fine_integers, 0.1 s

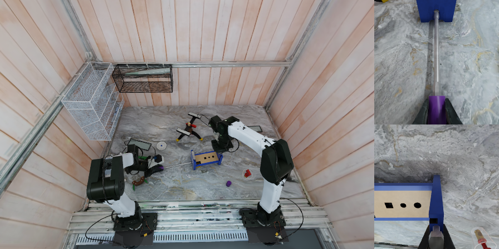R 314 -132 95, -1 -1 -100, 18 -98 1, 12. L 256 205 26, 14 -76 -63, -98 -18 0, 20. Camera -117 59 880, 63 -1 -78, -2 -100 0
31390,-13165,9523,31218,2788,-164,1196,25636,20510,2603,18607,-15561,8845,1980

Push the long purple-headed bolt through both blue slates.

31398,-13173,9526,31215,2784,-159,37,25805,19905,2677,18574,-15545,8951,644
